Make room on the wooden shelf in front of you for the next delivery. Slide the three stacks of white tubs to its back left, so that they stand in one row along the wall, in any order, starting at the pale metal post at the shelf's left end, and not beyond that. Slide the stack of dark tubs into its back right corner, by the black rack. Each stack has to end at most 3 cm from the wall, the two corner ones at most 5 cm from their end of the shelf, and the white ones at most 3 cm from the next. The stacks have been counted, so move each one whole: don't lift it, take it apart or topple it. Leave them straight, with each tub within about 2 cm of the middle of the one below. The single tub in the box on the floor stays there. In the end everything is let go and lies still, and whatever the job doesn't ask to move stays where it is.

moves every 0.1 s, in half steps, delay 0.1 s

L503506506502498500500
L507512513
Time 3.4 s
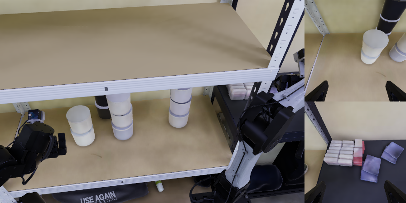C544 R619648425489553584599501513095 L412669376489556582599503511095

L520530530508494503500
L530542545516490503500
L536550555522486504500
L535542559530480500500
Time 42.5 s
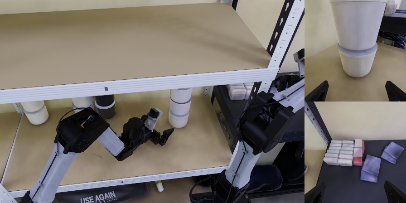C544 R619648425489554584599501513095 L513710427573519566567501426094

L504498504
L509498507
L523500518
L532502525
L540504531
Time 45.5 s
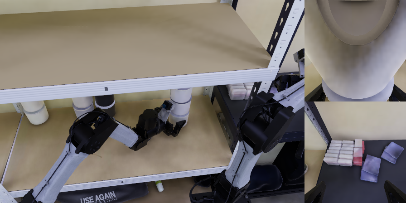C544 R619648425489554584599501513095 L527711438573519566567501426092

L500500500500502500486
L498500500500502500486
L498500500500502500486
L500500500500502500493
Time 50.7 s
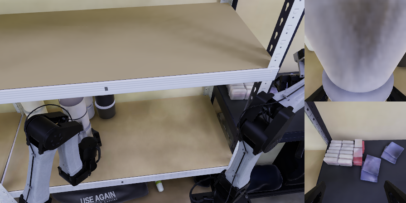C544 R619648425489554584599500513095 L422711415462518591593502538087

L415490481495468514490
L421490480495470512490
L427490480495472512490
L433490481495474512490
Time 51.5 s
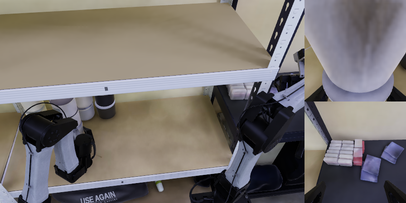C544 R619648425489554584599500513095 L413711416454518587589502546087

L449490484497478510490
L455490482497480510490
L457490482497480510490
L457490482497480510490
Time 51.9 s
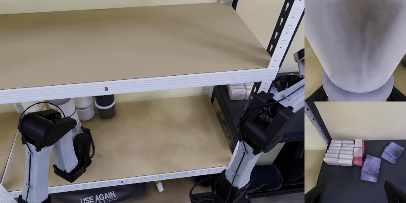C544 R619648425489554584599500513095 L412711416453518586588502547086

L457490482497480510490
L459490483497482510490
L465490483497484510490
L477490484497488508490
L489492487500492506490
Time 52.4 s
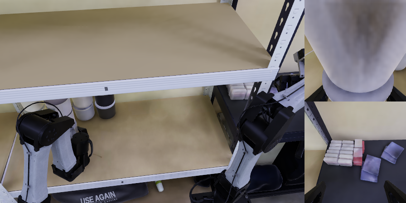C544 R619648425489554584599500513095 L407710415447518583585506553086

L497492494
L502494498
L506494500
L506494500
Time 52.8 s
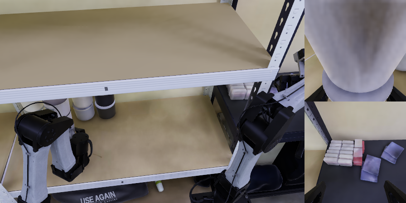C544 R619648425489554584599500513095 L406710414444518581583509555086

L508494503
L508494503
L508494503
L508494505
L506496504
L504494504
L504496504
L504496504
L504496504
L500494506
L493494509504500496490
L483494517504496494490
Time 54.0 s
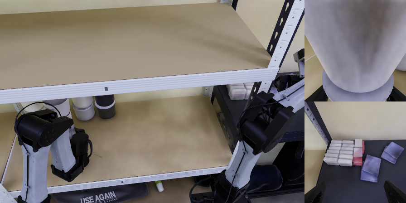C544 R619648425489554584599500513095 L405710414444518581583510556086

L470494526507494493490
L459492541509494491490
L458490553511496489490
L471488564511504489490
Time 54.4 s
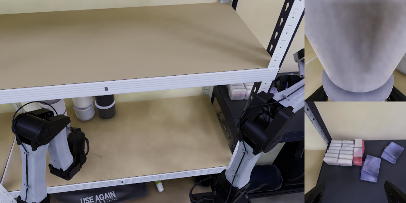C544 R619648425489554584599500513095 L398710415439518577579509561086

L488488575511512489490
L502488578511522489490
L509488581511526489490
L514488575513530489490
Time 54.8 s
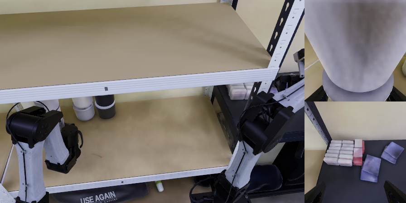C544 R619648425489554584599500513095 L393710421440520577580509560086

L518488574513532489490
L520488572513536491490
L522488570513538491490
L526488570513540491490
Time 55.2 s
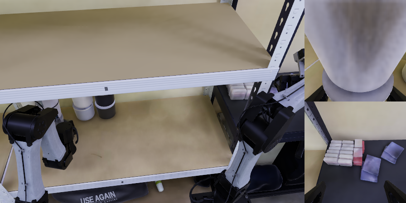C544 R619648425489554584599500513095 L391710426446521581584508554086

L529488569513540491490
L529488567513540491490
L531490565513542491490
L531488563513544491490
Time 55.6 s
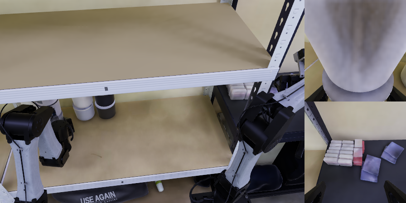C544 R619648425489554584599500513095 L389710431453521586588507546086

L533490563511544493490
L533488561511546493490
L535490561511546493490
L535490561511546493490
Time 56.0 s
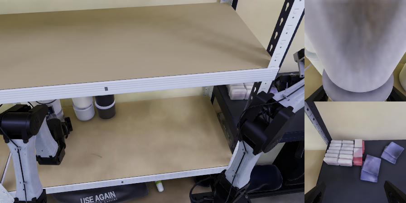C544 R619648425489554584599500513095 L388710435463522590593506537086

L537490559511544493490
L536490555509540493490
L534490553509536491490
L534490551509534491490
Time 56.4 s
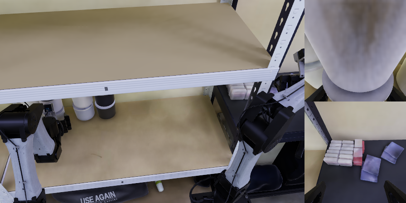C544 R619648425489554584599500513095 L389710439472522593596506527086

L532492551509534491490
L532492547509532493490
L531492541509528493490
L531492535509524493490
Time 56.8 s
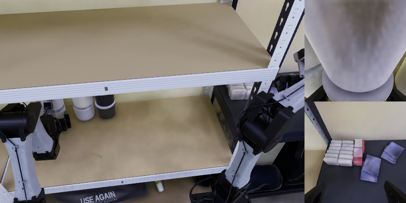C544 R619648425489554584599500513095 L389710442477522595597505522086

L532492531509522493490
L532492531509522493490
L532492531509522493490
L532492531509522493490
L530492525509522493490
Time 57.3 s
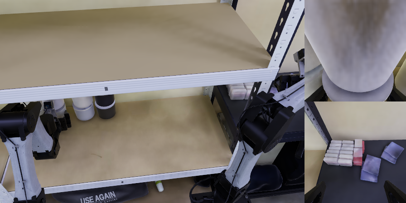C544 R619648425489554584599500513095 L389710444479521595598504521086

L527492514507518493490
L525490508506516495490
L524490506504512494490
L520492504504510496490
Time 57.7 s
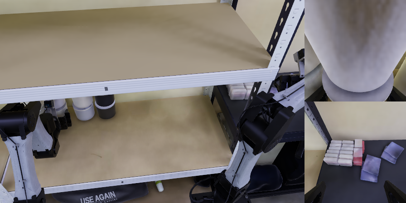C544 R619648425489554584599500513095 L390710445483521596599503517086

L518492503504508496490
L512492503504506498490
L508490503
L506490502
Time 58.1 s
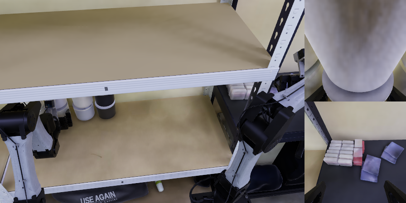C544 R619648425489554584599500513095 L392710445487520597599501513086

L502492502
L502492502
L500492500
R506496495506504500500 L500494502
R513490489510508501500 L500498502
R524478478522516504500 L498498500502498500514
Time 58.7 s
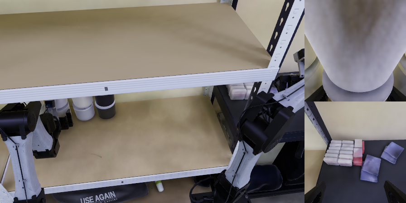C544 R620649425490553584599501512095 L392710446488520597599501512086

R531458464534524505500 L498498500502498500507
R530438454544528504500 L497494490500498500507
R524422452550528500500 L492520469488496501500
R514416449552528500500 L497528438478496500500
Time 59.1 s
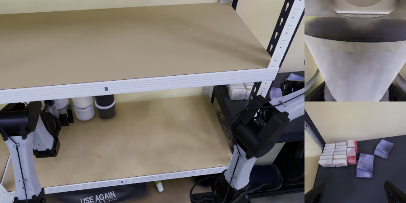C544 R625648418500544590600504498095 L393705447489511599599500512094

R508416447552526500500 L501524410474496500500
R503430466540516497500 L499528420474496500500
R499430464538516497500 L495538417472494500500
R495430457540518497500 L488556407466490499500
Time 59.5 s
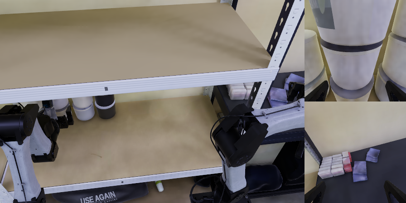C544 R626640409514524596598508484095 L396698439491508599600500509094

R493444457534516499500 L487566411462490499500
R488432451536518497500 L486560427466490499500
R484426445540520497500 L483566438464490499500
R477430432546526500500 L482578446462488499500
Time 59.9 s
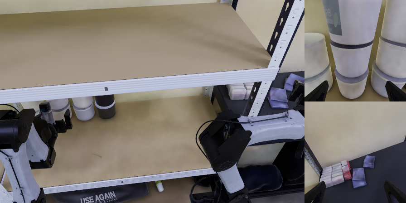C544 R626633401526507596595515473095 L397695430492508599600500508094

R472424427548526498500 L482580454462488499500
R468422427550526496500 L479586464462488499500
R468422427553526494500 L477590464460488499500
R464430429555524494500 L475590464460488501500
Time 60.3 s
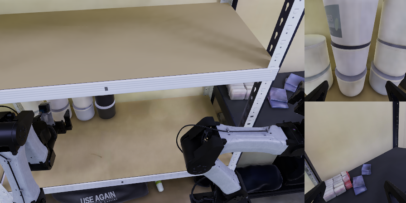C544 R621627389539487591591523464095 L398694429492507599600499508094

R460432428557524495500 L477590464460488501500
R454434430559524493500 L478584470462488499500
R447436432561524491500 L482570478468490499500
R437440437563522489500 L483558485474492500500
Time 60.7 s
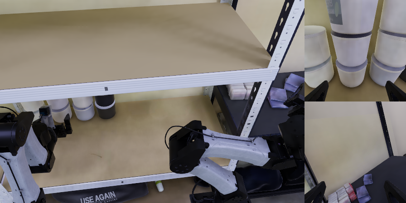C544 R614621380548467582587532462095 L397699426491515598600500509094

R433446438565518487500 L487550487478494500500
R426452442567514485500 L491540491482496501500
R422458444568510483500 L495530494486498501500
R424460452566504483500 L498522496490500501500
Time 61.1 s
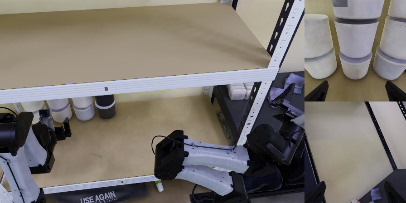C544 R603617374549447570587534465095 L396703425488521597599500512094

R429462460560498483500 L500512498
R451468462551500486500
R467474463543502489500
R477478466537504491500
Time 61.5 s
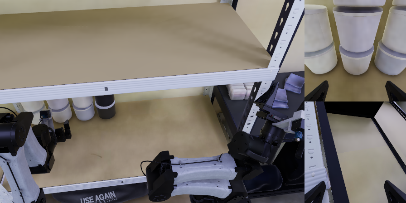C544 R591613372539429558592533478095 L395705425488525596599500512094

R476478470533504489500 L500496502
R480480472529506488500 L502496500
R484484473525508490500
R490488473521512494500 L502496500
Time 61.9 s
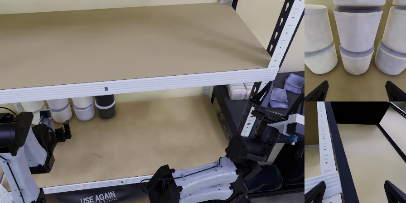C544 R586610371532420551595530488095 L395706425488525596599501512094

R492490475518510495500
R492492477516508495500 L502496502
R494492479516508495500
R491494481516506495500
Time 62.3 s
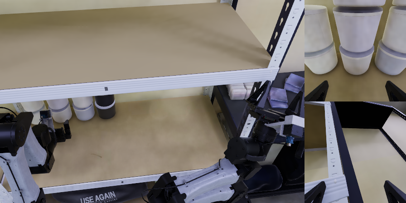C544 R583608370529417547596528489095 L395705425488525596599501512094

R497496484514506497500
R505500482510510501500
R511502483508512503500
R513504487508510503500
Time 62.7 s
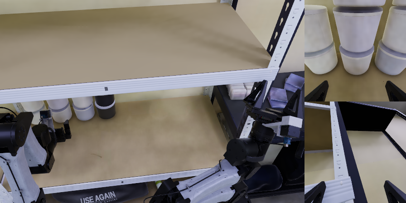C544 R581607370526415545596525492095 L395705425488525596599501512094

R511504487508508503500
R511504487508508505500
R513504491506506504500
R509504493504504502500
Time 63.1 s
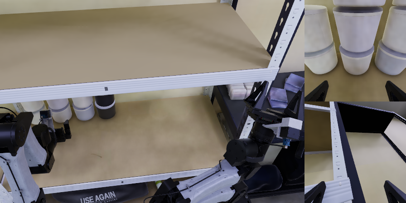C544 R582607368528414542596526489095 L395705425488525596599501512094

R504504496
hold
hold
hold
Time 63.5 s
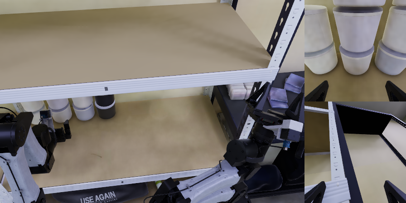C544 R583608368529414541596527489095 L395705425488525596599501512094

R488494501502496496500
R478488500507494493500
R452478500515488483500
R430468496522484474500
R418468491525486470500
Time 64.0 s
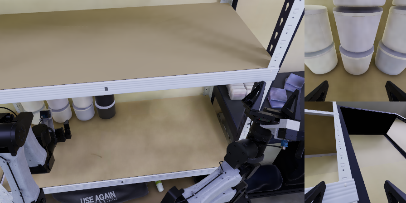C544 R576606369519410539598521502095 L395705425488525596599501512094

R417470485525492468500
R430476478520500474500
R430480476518504473500
R426484478516504473500
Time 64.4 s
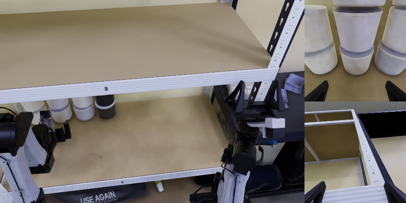C544 R563603368502404529599506516095 L395705425488525596599501512094

R425486482512500473500
R423494484510502471500
R421498484509506469500
R421500484507502468500
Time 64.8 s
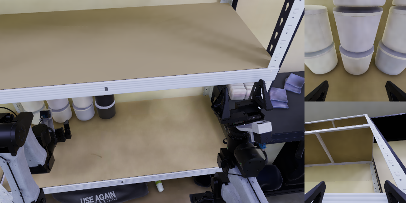C544 R551602363487403522596493527095 L395705425488525596599501512094

R415508485505502464500
R411514489501504462500
R410518491499502462500
R408528495495502457500
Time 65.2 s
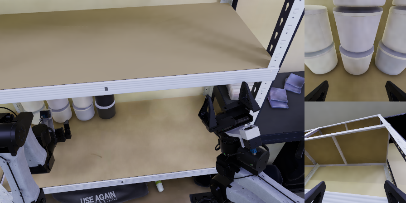C544 R541603359476405517592483535095 L395705425488525596599501512094

R406536498494504455500
R413538503491506459500
R409548507487504457500
R409558513483506457500
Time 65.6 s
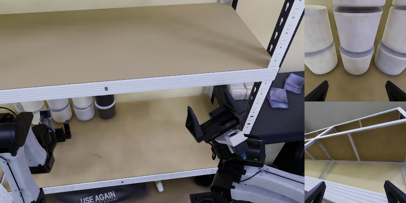C544 R529606356459410515586468541095 L395705425488525596599501512094

R417558513483504459500
R418566521479506460500
R415572531475506460500
R417572529475504462500
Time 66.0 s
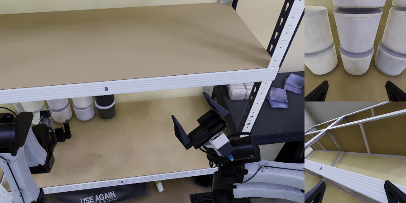C544 R519613357446419522579459545095 L395705425488525596599501512094

R421570540473504466500
R426564546470504471500
R434556547470502477500
R439552553467500483500
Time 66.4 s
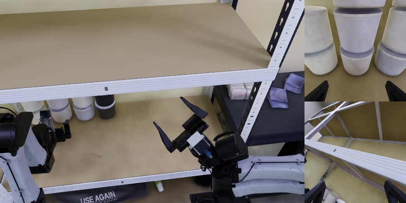C544 R504624363431436534571450549095 L395705425488525596599501512094

R449546556467502489500
R451540558464502493500
R457530555466500499500
R465518555467502507500
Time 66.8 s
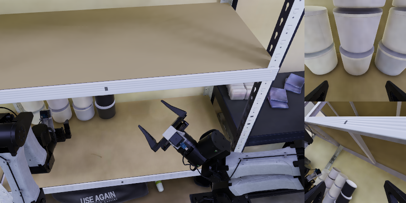C544 R493638373424455547565447555095 L395705425488525596599501512094

R469504556469502514500
R483480537478500520500
R485476537480500522500
R483478541480502524500
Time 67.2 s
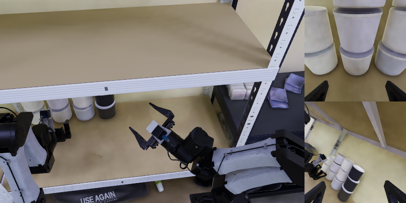C544 R487648381423467555564450559095 L395705425488525596599501512094

R472490552478504520500
R479480538484502521500
R479484536484500523500
R479480540484502525500
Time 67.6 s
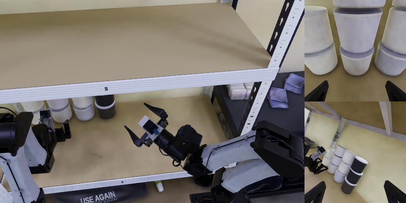C544 R483655389425476562565456562095 L395705425488525596599501512094

R468494552480502522500
R475484538486502523500
R475486538486502523500
R473490542486502523500
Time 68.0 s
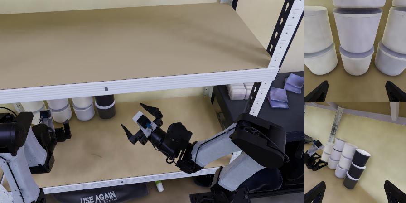C544 R478663396427484566567462564095 L395705425488525596599501512094

R467502556484504523500
R473492542488502521500
R473492538488502523500
R469494542488502525500
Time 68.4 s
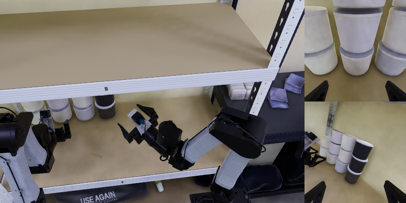C544 R475670403429491570569467565095 L395705425488525596599501512094

R462508553486504523500
R471500542490502519500
R471498540490502521500
R468502544490502523500
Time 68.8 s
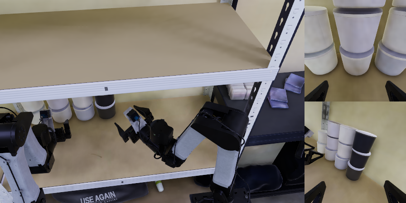C544 R471678410432497573571473565095 L395705425488525596599501512094

R462520553486504521500
R469510542490502519500
R469508540490502521500
R466512543490502521500
